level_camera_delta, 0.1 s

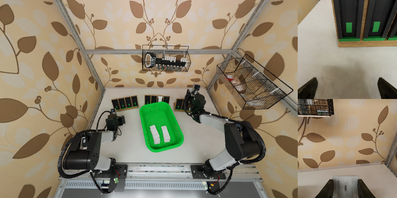R 323 566 547, 12 7 99, 99 1 -12, 38. L -276 749 409, -19 56 80, 98 2 22, 94. Camera 792, -1 77 63, 100 1 0

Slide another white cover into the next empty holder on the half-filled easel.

R498508503499498498496 L500500500
